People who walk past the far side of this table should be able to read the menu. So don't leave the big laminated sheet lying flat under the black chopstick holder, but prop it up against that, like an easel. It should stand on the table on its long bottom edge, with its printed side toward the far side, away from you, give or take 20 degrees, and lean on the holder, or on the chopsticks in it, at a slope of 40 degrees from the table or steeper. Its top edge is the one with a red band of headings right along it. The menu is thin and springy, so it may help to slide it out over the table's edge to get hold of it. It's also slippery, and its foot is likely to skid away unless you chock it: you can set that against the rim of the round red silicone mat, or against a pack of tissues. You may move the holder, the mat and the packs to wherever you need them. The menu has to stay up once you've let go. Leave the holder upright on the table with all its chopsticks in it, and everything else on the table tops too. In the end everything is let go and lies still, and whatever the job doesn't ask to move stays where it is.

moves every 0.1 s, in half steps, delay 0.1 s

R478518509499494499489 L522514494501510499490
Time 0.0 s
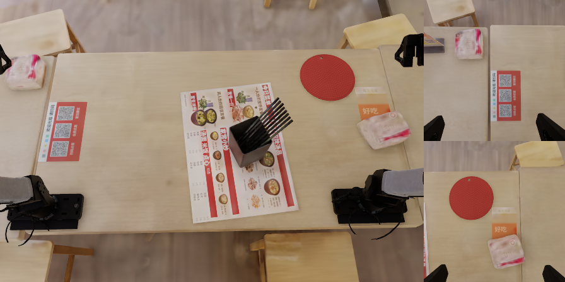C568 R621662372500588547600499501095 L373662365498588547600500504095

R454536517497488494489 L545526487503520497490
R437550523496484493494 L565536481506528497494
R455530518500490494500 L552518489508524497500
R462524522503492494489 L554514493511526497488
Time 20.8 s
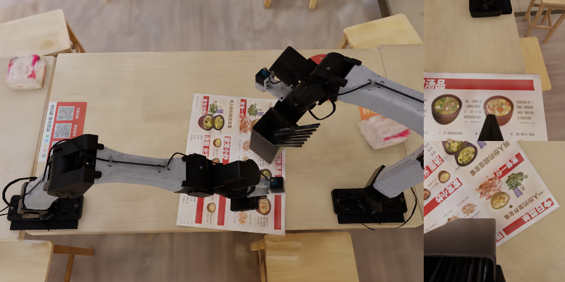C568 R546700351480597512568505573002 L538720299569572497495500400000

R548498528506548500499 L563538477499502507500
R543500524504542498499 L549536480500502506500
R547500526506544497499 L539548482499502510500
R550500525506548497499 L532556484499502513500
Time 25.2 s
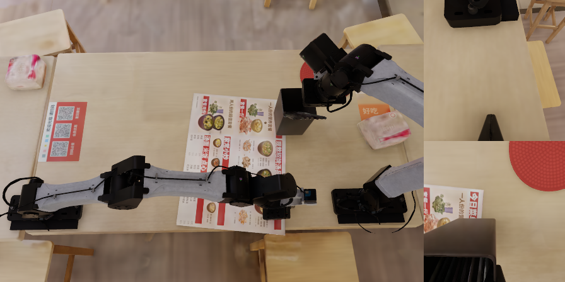C568 R569700362497597525600503502002 L558735296567574496494500400000

L492514500
L492514500
L492514500
L492514500
L492514500
L492514500
L492514500
L492514500
L494512500
L494512500
L494512500
L494512500
L494510500
L494512500
L494510500
L494510500
L494510500
L494510500
L494510500
L487510499
L480508498500498506500
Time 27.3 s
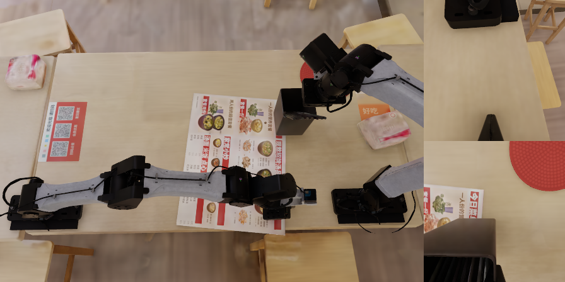C568 R568700362497597525600503502002 L558735296567574496494500400000

L467510494500498508500
L456510489502498513500
L443510479502498516500
L436510472500496517500
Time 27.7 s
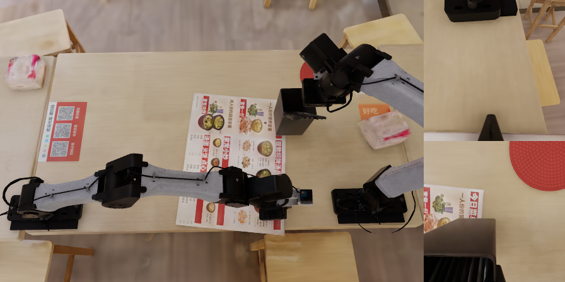C568 R568700362497597525600503502002 L554735295566575497495500400000

L428510468499496518500
L424510467499496518500
L420512468500496517500
L417512471500496514500
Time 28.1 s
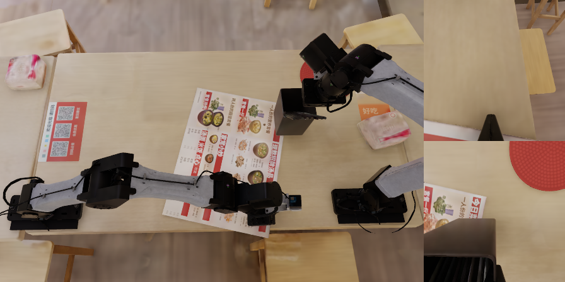C568 R568700362497597525600503502002 L544735292561579499497501400000

L500500500500500500500
L500500500
L516502501
L507504501
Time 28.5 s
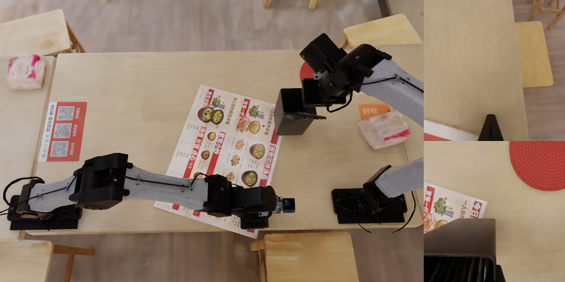C568 R568700362497597525600503502002 L541735291560580499498501400000

L509502503
L509502503
L506502503
L503504503500500494500
L492504503
L483504503500498494500
L469506501
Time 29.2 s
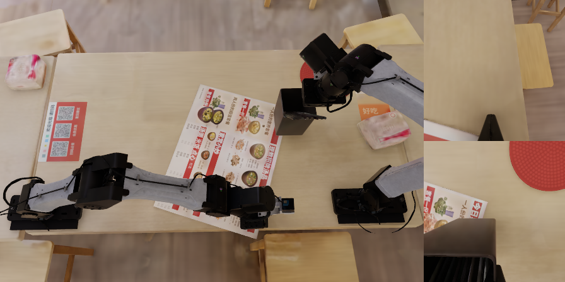C568 R568700362497597525600503502002 L541735291562579499498501400000

L456506497
L449508493500498506500
L446508490500496506500
L446508490500496506500
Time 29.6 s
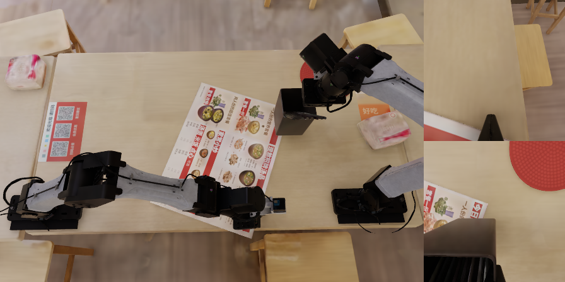C568 R568700362497597525600503502002 L537735291564577499499500400000

L443508490499498507500
L443508490499498507500
L442510492499498507500
L442510492499498507500
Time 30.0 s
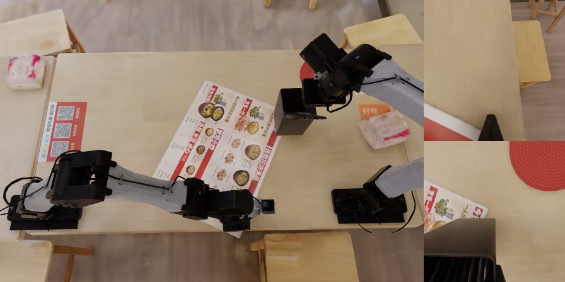C568 R568700362497597525600503502002 L530735290564577500500500400000

L442510495499498507500
L442510495499498507500
L440510496499498507500
L441510499500498508500
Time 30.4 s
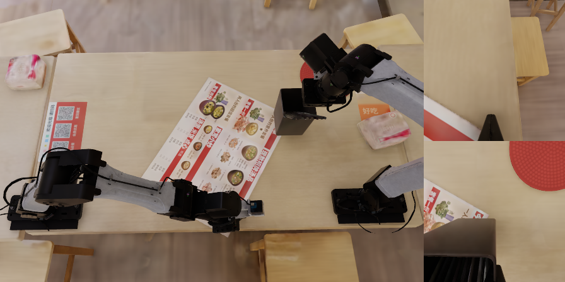C568 R568700362497597525600503502002 L523735289564577500501500400000

L439510500500498508500
L439512503500498508500
L438512505500498508500
L438512507500496508500
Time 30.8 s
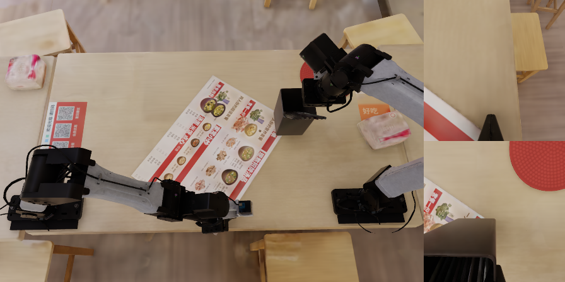C568 R568700362497597525600503502002 L516735289564577501501500400000

L437512509500496508500
L438512510500496508500
L438512513500496508500
L437512515499496510500
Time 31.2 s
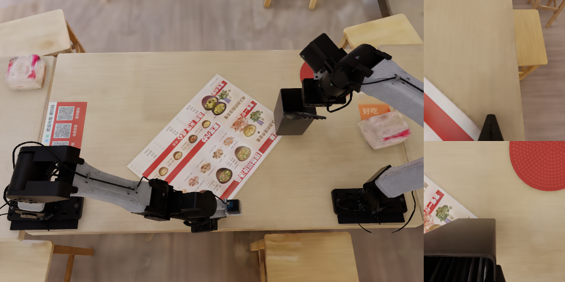C568 R568700362497597525600503502002 L509735290564577501502500400000

L437514517500496511500
L437514517500496511500
L437514520500496511500
L436514525499496510500
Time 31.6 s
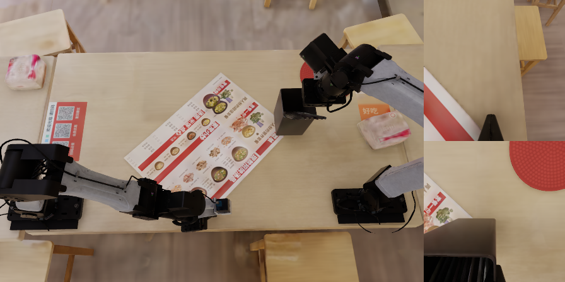C568 R568700362497597525600503502002 L503735290564577501502500400000

L434514529500496511500
L434516532500494511500
L435516534500494511500
L448518526500494514500
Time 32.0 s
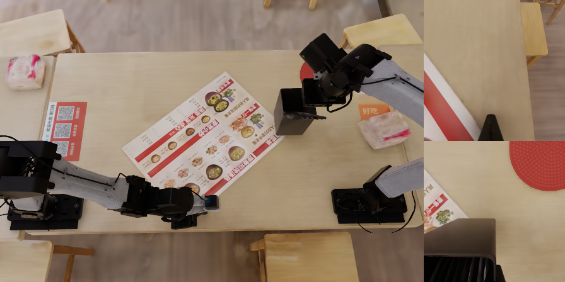C568 R568700362497597525600503502002 L496735292564577501504499400000

L462518517502496516500
L479504508502498513500
L487490502502498510500
L486458506502496510500
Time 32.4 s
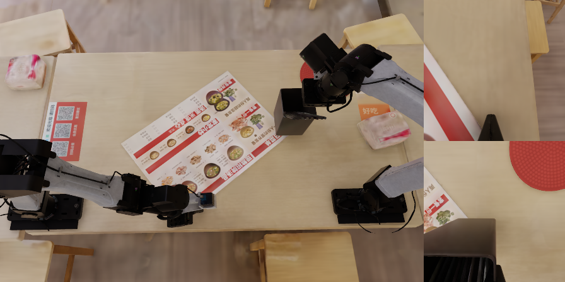C568 R568700362497597525600503502002 L494735293563577502504499400000

L483424512502496507500
L477414539502488504500
L483404561503482491500
L509398566501480479500
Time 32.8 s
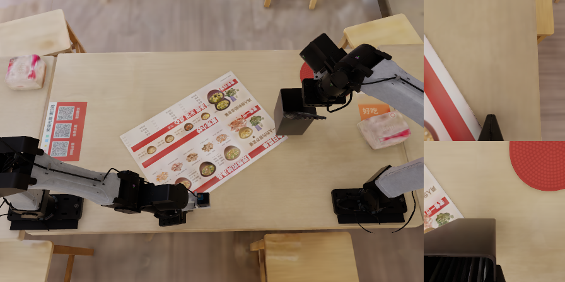C568 R569700362497597525600503502002 L485735295550587503506500400000

L521394577503478467500
L526392580503476462500
L528390587506476459500
L532386591506476456500
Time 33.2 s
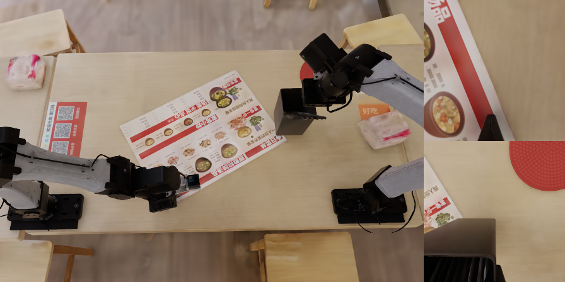C568 R569700362497597525600503502002 L477733305543590508517501401000

L534384592509476456500
L532386591510478454500
L531388592511478456500
L528390595513478457500
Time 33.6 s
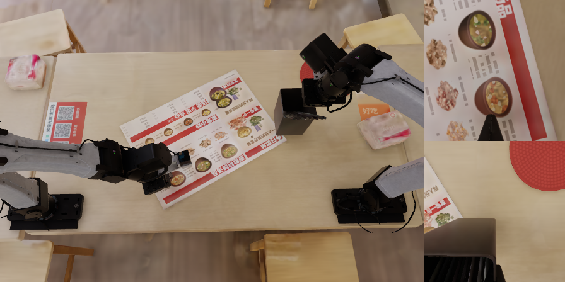C568 R569700362497597525600503502002 L471729318542590515531501405000

L530388597513480457500
L527388600516482457500
L528386601519482457500
L533384597520484456500
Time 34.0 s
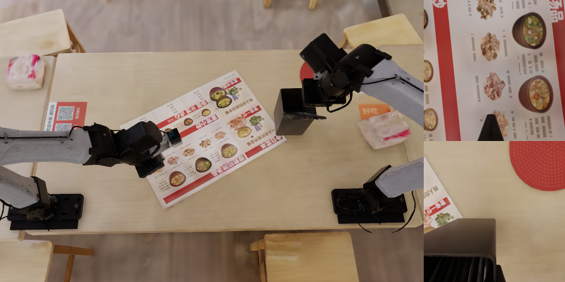C568 R569700362497597525600503502002 L465727330539590520545501410000

L543386577520490456500
L547384572521492457500
L552382571523494455500
L558382563523496455500
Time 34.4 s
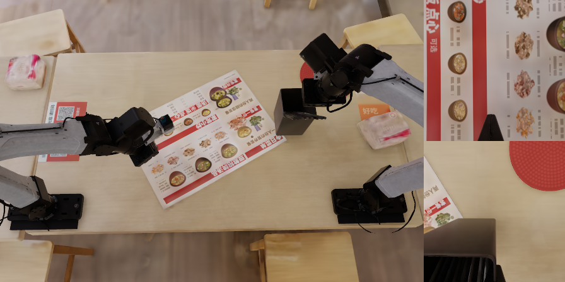C568 R569700362497597525600503502002 L460727337536590523552501415000

L565382556526500455500
L567382555526500455500
L563382562526498455500
L561384560526498455500
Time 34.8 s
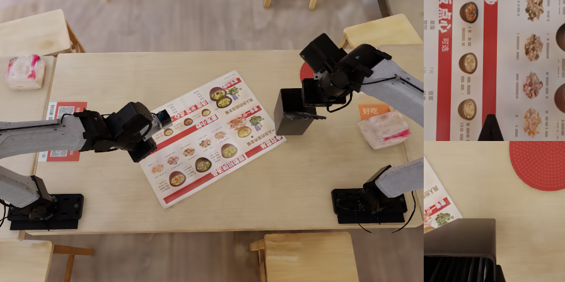C568 R569700362497597525600503502002 L459726340536590523554500416000

L561384560526498455500
L561384558527498457500
L560382562527498457500
L563382559527500457500
